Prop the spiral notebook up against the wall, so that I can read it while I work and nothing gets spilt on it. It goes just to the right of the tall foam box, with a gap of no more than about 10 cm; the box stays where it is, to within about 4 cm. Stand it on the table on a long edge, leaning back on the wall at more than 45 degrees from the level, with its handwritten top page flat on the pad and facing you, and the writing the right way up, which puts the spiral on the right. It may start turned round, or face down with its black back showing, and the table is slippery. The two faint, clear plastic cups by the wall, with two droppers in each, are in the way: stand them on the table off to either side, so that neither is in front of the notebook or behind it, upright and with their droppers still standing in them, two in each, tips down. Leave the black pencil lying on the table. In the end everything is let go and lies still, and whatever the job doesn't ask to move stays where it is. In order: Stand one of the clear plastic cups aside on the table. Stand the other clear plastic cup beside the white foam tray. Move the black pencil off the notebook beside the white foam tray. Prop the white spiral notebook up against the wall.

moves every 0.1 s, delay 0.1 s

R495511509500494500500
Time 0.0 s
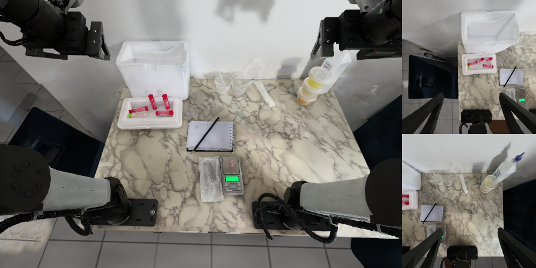C558 R572566342498586551600503498094 L437567341501590544600501495094

R489521518501489500500
R487526523501486501500
R483525530503482501500
R481524535505480501500
R481523534506480502500
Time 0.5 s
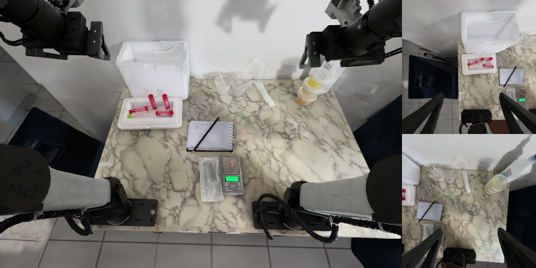C558 R569575346493588547600503508094 L437567341501590544600501495094

R479524534506479502500
R479524535506479502500
R479522533506480502500
R478524534506479502500
R478525534506479503500
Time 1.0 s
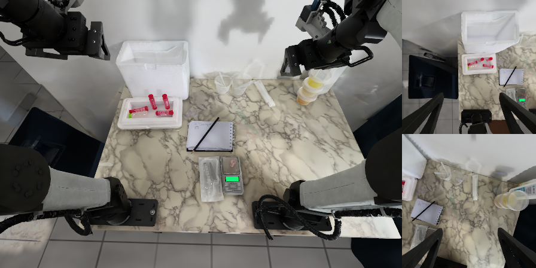C558 R563587356483587545596504529094 L437567341501590544600501495094

R479523532506479503500
R478525532505479503500
R477526532505478503500
R477525529505479503500
R476527529505478503500
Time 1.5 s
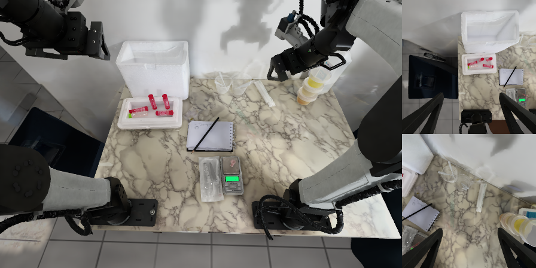C558 R557599367472586542587505548094 L437567341501590544600501495094

R476527529505478504500
R477524527504479504500
R476524527504478504500
R477518528506477504500
R479508526508480504500
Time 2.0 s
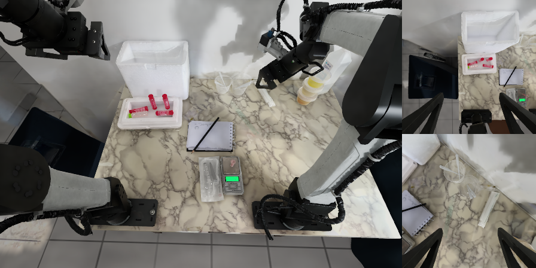C558 R552612374463587534576507564094 L437567341501590544600501495094

R480506523507486504500
R481505518506490504500
R481506517505493504500
R483506516504495504500
R486505514504496504500
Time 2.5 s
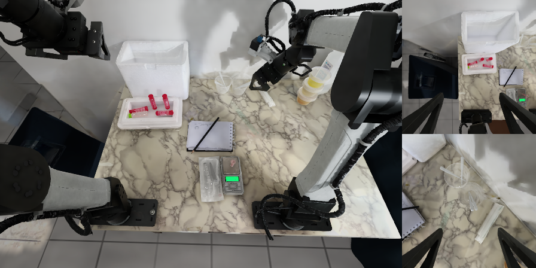C558 R547619380458585531566505575094 L437567341501590544600501495094

R487504512503497504500
R488504511502497504500
R487506509501497504500
R487507508501498504500
R487505508501498504500
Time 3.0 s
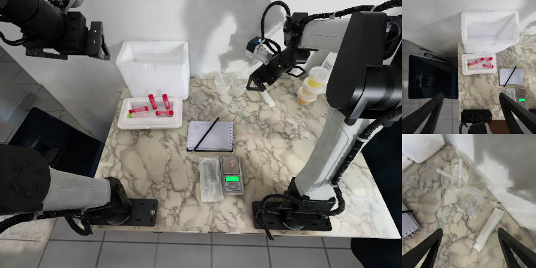C558 R545622383458585532565504576094 L437567341501590544600501495094

R489503507501498504500
R491503504500499504500
R492503503499499504500
R491501503499499504500
R492502502499499504500
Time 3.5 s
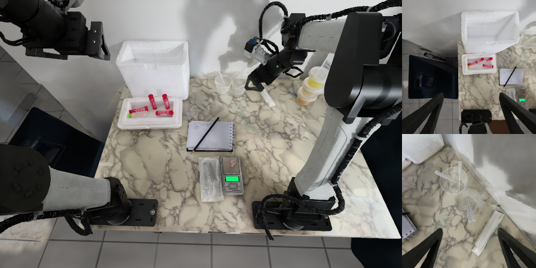C558 R544622384458584533565502576094 L437567341501590544600501495094

R492502502499499504500
R492500502500499503500
R494498503
R496496503
R499496503
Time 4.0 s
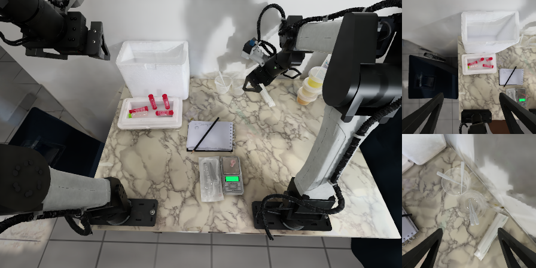C558 R542624384455584532564505577094 L437567341501590544600501495094

R500497502
R501499501
R501500500
hold
R495507506
R490515511
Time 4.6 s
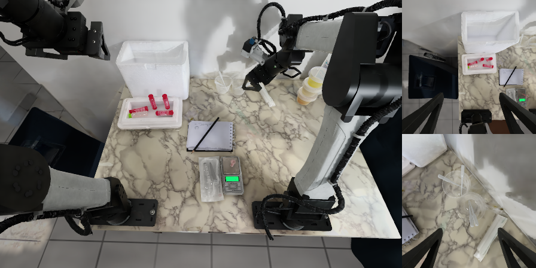C558 R542623385455583533564505577094 L437567341501590544600501495094

R486523514
R485528514
R488527514
R490524515
R493521514
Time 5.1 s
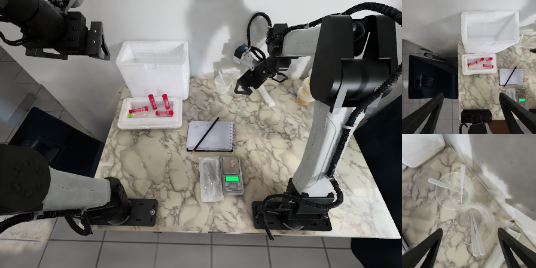C558 R536632388453583530563507578094 L437567341501590544600501495094

R494518513502502498500
R498511510502502498488
R502505507502502497488
R504501505502502497493
R504501504501501497500
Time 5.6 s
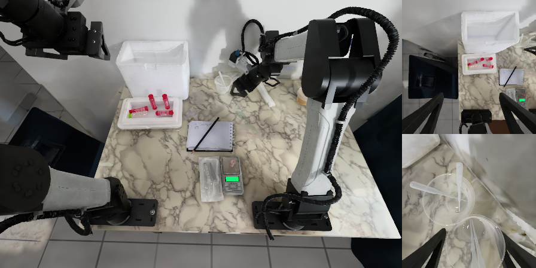C558 R533638391452582531563507578083 L437567341501590544600501495094

R505501503501501497500
R505501502500501497500
R504503501500501497488
R504503500500501497488
R502502500499500498494
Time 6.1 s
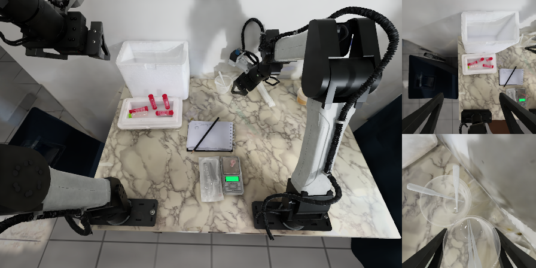C558 R533637392453582532563506577077 L437567341501590544600501495094

R501502499
hold
R500502497
R500501497499500500491
R500501497499500500491
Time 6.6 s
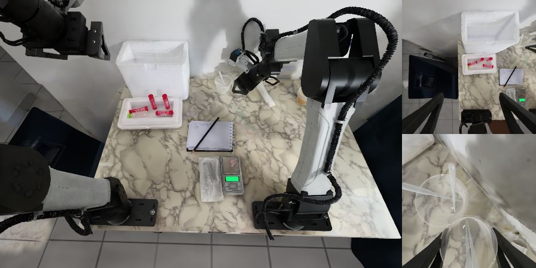C558 R534638393455583533564504577069 L437567341501590544600501495094

R500502497499500500495
R500502497
R500502497
R500502497
R499502497499500500491
R500501497499500500491
R500502497499500500492
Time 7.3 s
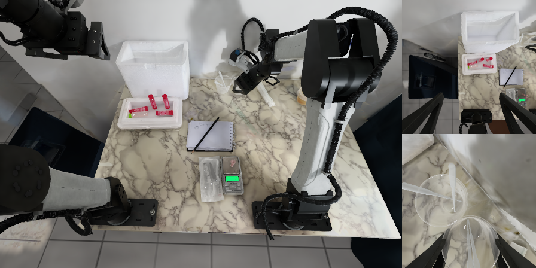C558 R534638393455583533564504577065 L437567341501590544600501495094

R500501497
R500501497
R502500497
R505498497
R512488491
R518478484
R520473478 L513507499501502500500
R523470474 L526514498502504499500
R522467477503500501490 L537519496504506499500
R514469484504499502490 L528509497506503500500
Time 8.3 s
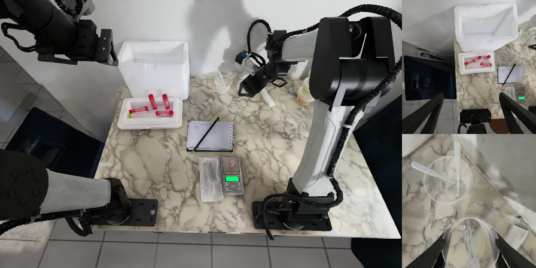C558 R539636386456585529565507576064 L442572340504591542599500490094

R515474487505503502490 L526505500509501500500
R517479487505507502490 L528506502509500499500
R521481485505511502490 L535513501508502499500
R519478495507511502490 L525507502508500499500
R522476501509513501490 L524506505509499499500
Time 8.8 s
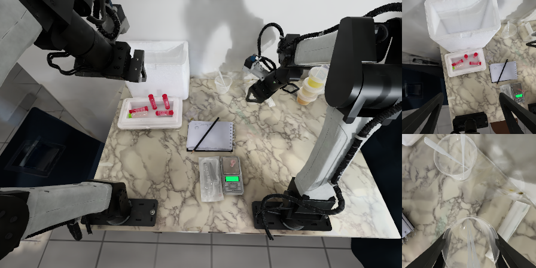C558 R545634376458586529569510571064 L457579338509590544598500480094

R526477502509515500490 L526507507510500499500
R531480497508517500490 L534512507509502498500
R526480501508514499490 L525507507508500498500
R527481501509514499490 L525506512509499498500
R527481500509515499490 L527507516509499498500
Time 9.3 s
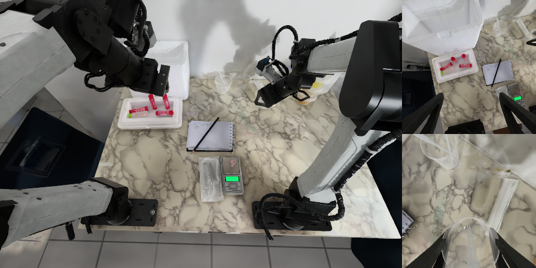C558 R553633371462586534579510561064 L468586337512588546596500474094

R532482496509517499490 L534513517509501498500
R528481501509515498490 L526510516507500498500
R528480502509515498490 L526511520507500498500
R529481500509515498490 L528511523507500498500
R533482496508517498490 L534515525507502498500
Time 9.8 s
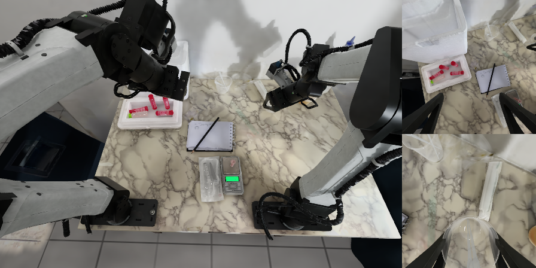C558 R562633366469586541588509546064 L480592341516585551595501469094

R529482499508514498490 L527513521506501498500
R528482500509514497490 L526511523507501497500
R529483498509515497490 L527510526508501497500
R533484494508517497490 L533514530508503497500
R529483499508514497490 L527512524506502498500
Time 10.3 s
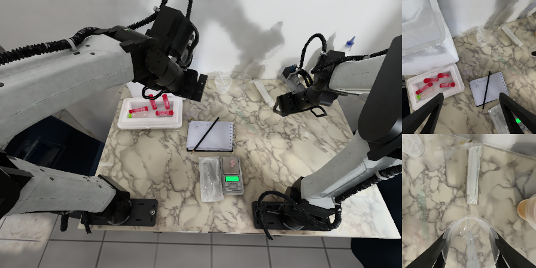C558 R571633360477586545595509531064 L491599348520583553593501464094

R530482500509515497490 L526511525506502498500
R531483498509515497490 L528510528507503498500
R535484493508517497490 L533512532508504498500
R530483498508514496490 L528506528507503498500
R529483498508514496490 L531499530509504497500
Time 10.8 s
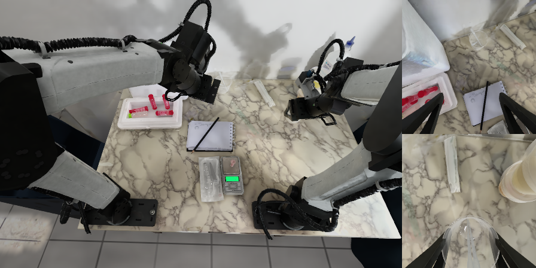C558 R581632355486586548599509514064 L500610356521583552592501461094

R530484497508515496490 L534495534510504496500
R535484493508517496490 L539499538511505496500
R531484496507514495490 L532500531509505497500
R529486497507514495490 L529502531508505497500
R528489498507514495490 L529501533509505496500
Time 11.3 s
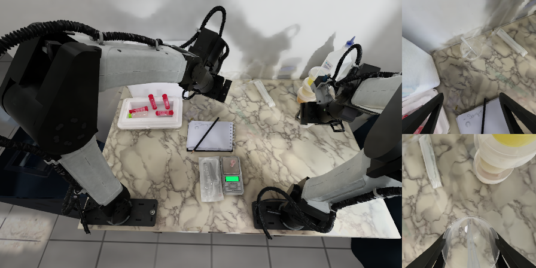C558 R589632350493587550600508499064 L509616364524581554590502457094

R529491496507515495490 L532503537509505496500
R525489500508512495490 L525501528507504496500
R520492505508508495490 L517500525506503497500
R516494508509505495490 L512497524505503496500
R515497508508504495490 L510498526505502496500
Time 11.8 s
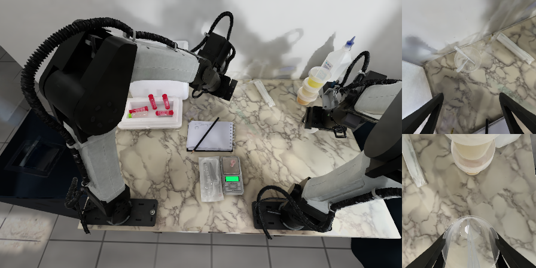C558 R595635346500587550599508487064 L515622373526578556589504454094

R515499507507503495490 L509501524504502497500
R514499508507503495490 L507501521504502497500
R513500508506503496490 L508498518504502497500
R512498508506502496490 L508495515504502497500
R513498508506502496490 L508492513504502497500
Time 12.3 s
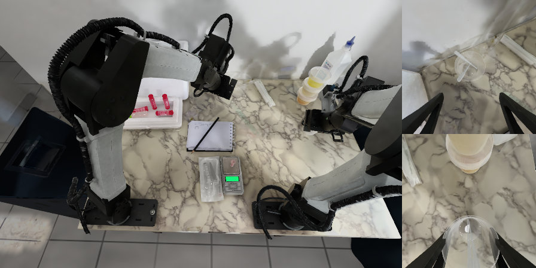C558 R595638346502586551599507486064 L516626377526578557588504453094

R512499508505502496490 L508491512504502497500
R511501507505502497490 L507492511503502497500
R510504505504502497490 L507492510503501497500
R508503503503502498490 L507493510503501497500
R507503501502502498490 L506494508502501497500
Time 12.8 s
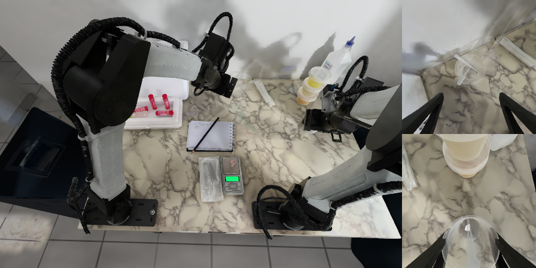C558 R597638348504584554599505486064 L517625379528577558588504453094

R506503499 L504496505
R506503499 L502498502
R505503499
R505503499
R505503498
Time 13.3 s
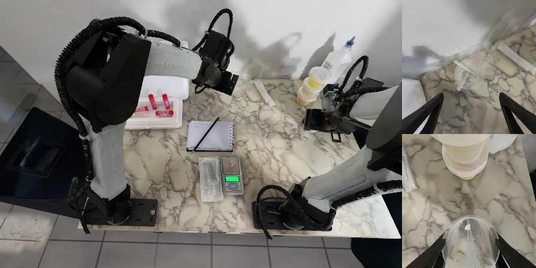C558 R598638349504583555599504486064 L518624381530575559588502452094

R504503498
R503503497
R501503497
R501503497
R501503497499501501514 L502509505505500498500
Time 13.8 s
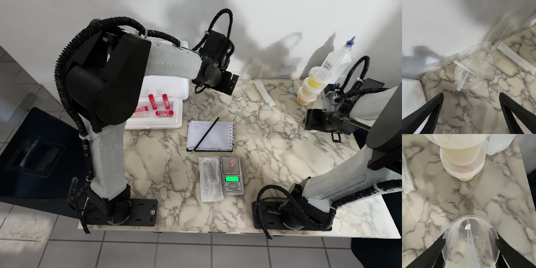C558 R598638349505583556599504485064 L518624381530575559588502452094

R501503497499501501510 L504517510509500496500
R501502497499501500527 L506526515508500497500
R501496502501500499519 L506533516504500499500
R502493504502500499511 L506528519
R502493504 L507519521
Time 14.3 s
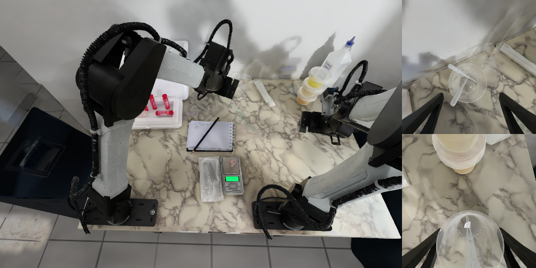C558 R598641347505584554599505484093 L521633385532571562587503452094

R500484499 L509507523504499498500
R499476493 L509502521504499498500
R499468488 L505501513503500499488
R498466485 L501501507501500499488
R496463486 L499500503501500500482
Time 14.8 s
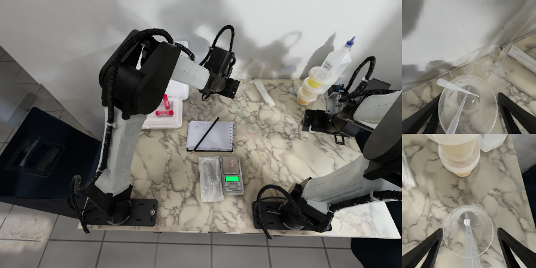C558 R599635345507583555598504482093 L524637391533570564588503452086

R494459489499497501500 L499500502501500500487
R495451494500497501500 L499500502501500500485
R496447496501496501500 L499500502500499500491
R495459496500497501500
R493476496500496502500 L499501501500499500492
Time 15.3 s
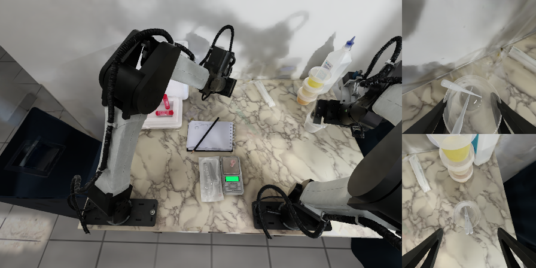C558 R600619342509583555598502481093 L524637391533569564588503452065

R491490497499496503500 L499501500500499500492
R493493498500496502500 L499500500500499500493
R495491502502496501500
R497490504503497500500
R498489504503497500500 L499499500
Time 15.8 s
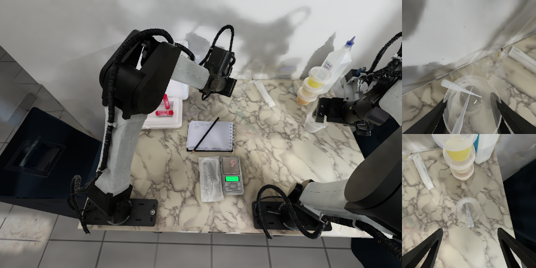C558 R598617339507585553598504481093 L524637391533569564588503452064

R498489504503497500500 L499497500
R499490504503498499500 L496486491
R499494503 L492475482
R500498501 L486469470
L482463461
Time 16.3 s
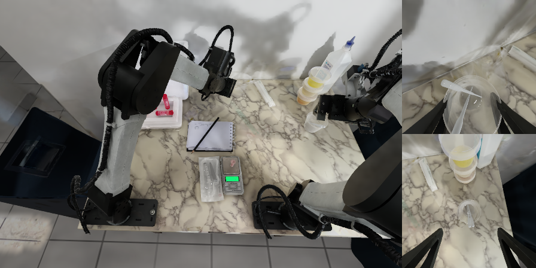C558 R598614341506583555599504483093 L523637390533570564588503452064

L483464466
L480469467
L474477465
L471482464
L469478465
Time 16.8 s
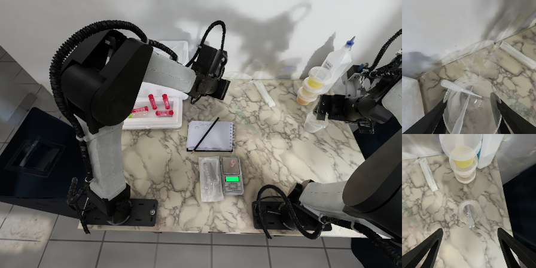C558 R598614341506583555599504484093 L515628378533569564588503452064

L468476466
L467478467
L466481466
L467484463
L468488462498503501490
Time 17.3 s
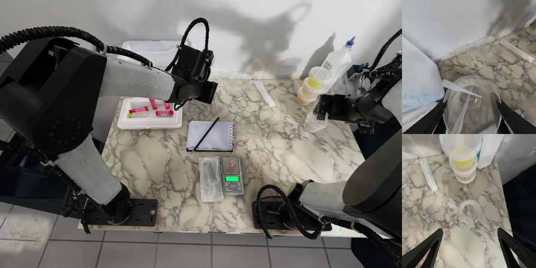C558 R598614341506583555599504484093 L503620369532567567589503455064

L467489462498503501490
L466491461497503502490
L467494461497503502490
L467497461497504502490
L465500460496504502490
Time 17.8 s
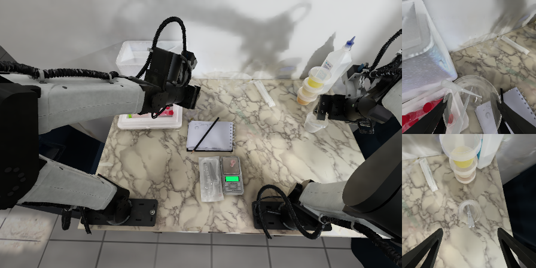C558 R598614341506583555599504484093 L490614359532566568590503456064

L467503461496504502490
L467506460496504502490
L467509460496505502490
L468512461495505502490
L468514462495506501490
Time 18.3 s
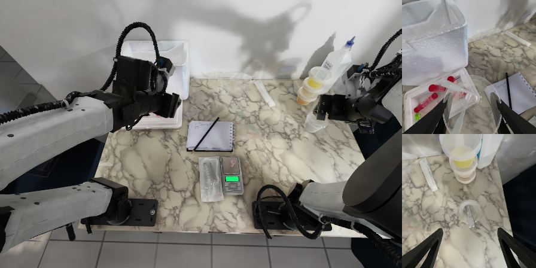C558 R598614341506583555599504484093 L476612350531566569590503457064

L469516462495507501490
L472519463495507500490
L474522463495508500490
L476524464495509500490
L478524466495509499490
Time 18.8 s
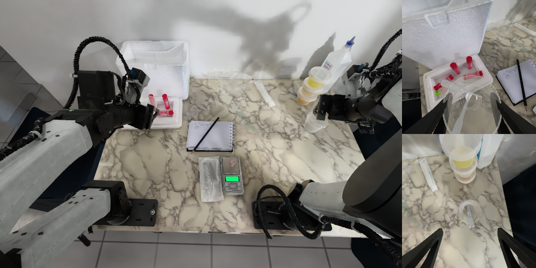C558 R598614341506583555599504484093 L458614341528567569591504460064

L480524466496510499490
L482524467497511498490
L485523468498511498490
L487525469498511497490
L491526470498512496490
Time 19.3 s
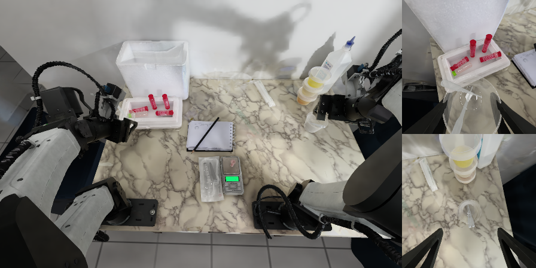C558 R598614341506583555599504484093 L442620335525568569592505462064

L495526472498511495490
L507518478499512495490
L515517483500511495490
L519518487501509495490
L519521487500507494490
